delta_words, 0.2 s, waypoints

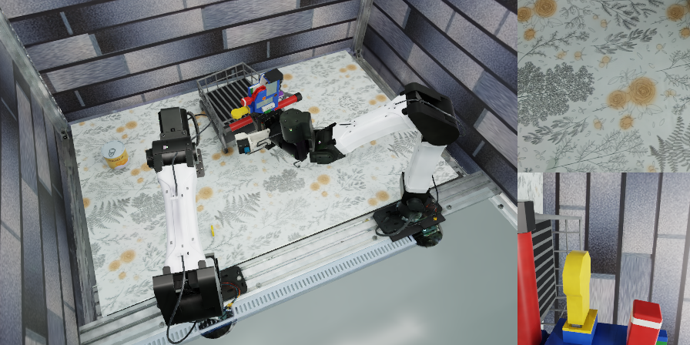R -12 738 733, -63 16 76, -9 -99 12, 0. L -191 727 538, -20 85 48, 96 8 25, 19. Camera 955, 0 81 59, 100 0 0

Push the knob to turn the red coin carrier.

R left 1 up 11 away 1 tipaway 9 cw 4 tipleft 8 L right 1 up 7 tipnear 4 ccw 7 tipright 6 close 1
